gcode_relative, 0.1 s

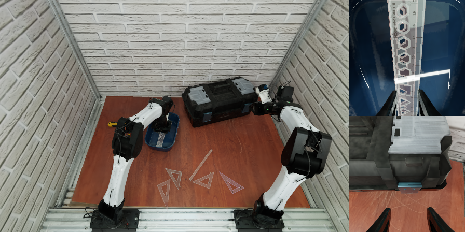R 511 -386 170, 70 21 -68, 28 -96 -1, 48. L 432 122 34, 5 0 -100, -19 -98 -1, 30. Camera -118 53 878, 62 0 -78, 0 -100 0

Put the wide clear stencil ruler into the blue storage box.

T1 G91 G1 X0.0 Y0.0 Z0.0 A0.0 B0.0 C0.0 S48.0
T2 G91 G1 X0.2 Y0.2 Z-2.0 A0.0 B0.0 C0.0 S0.0
